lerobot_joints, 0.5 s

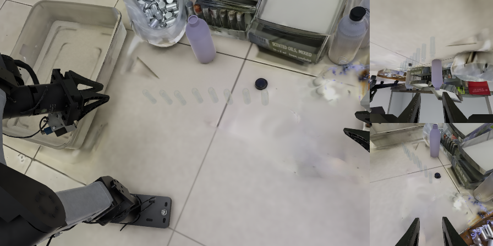R joints 28 27 23 -29 -23 -14, 168 -145 156, 49 71 -51, 82 -57 -1, 33. L joints 38 76 58 -73 43 -90, 231 346 162, 42 -54 -73, 79 62 -1, 32. Camera -8 -12 696, 30 28 -91, 10 -96 -26
{"right_j1.pos": 28.0, "right_j2.pos": 27.2, "right_j3.pos": 22.5, "right_j4.pos": -28.7, "right_j5.pos": -23.2, "right_j6.pos": -14.1, "right_grip.pos": 36, "left_j1.pos": 38.3, "left_j2.pos": 75.6, "left_j3.pos": 57.8, "left_j4.pos": -73.0, "left_j5.pos": 42.9, "left_j6.pos": -89.8, "left_grip.pos": 35}

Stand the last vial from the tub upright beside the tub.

{"done": true}
